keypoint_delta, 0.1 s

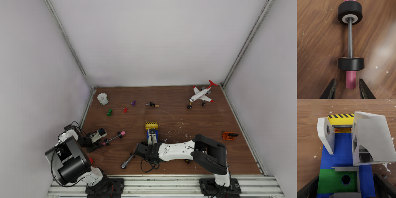R -6 848 338, 0 72 69, 100 0 0, 91. L -336 834 338, 43 85 30, 52 3 -85, 38. Camera 879, -3 77 64, 100 4 0

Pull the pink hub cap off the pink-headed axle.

R498497500495497503504498502 L505512502503500485497507492
